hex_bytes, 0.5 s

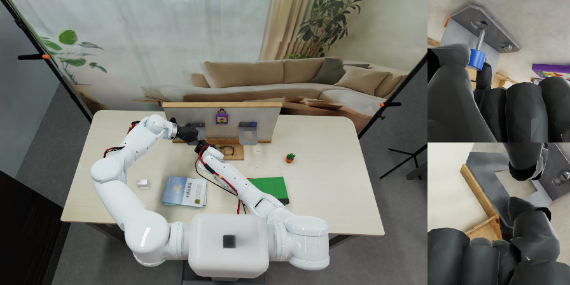R -82 1118 697, -30 -1 95, 2 -100 -1, 1, tips 2 -147 181, 1 -156 181, -20 -127 109, -5 -129 101, 11 -124 92. L -138 1085 734, 1 80 60, 100 0 -2, 15, tips -19 126 187, -23 150 182, -34 122 110, -15 126 104, -3 128 97. Camera 1277, -2 85 52, 100 2 0

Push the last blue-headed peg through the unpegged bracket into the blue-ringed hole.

800800800800800800FFF8008008008008008008008008008008008008008008008247EC80C800800800FFF800800800800800800800800800800800800800800800
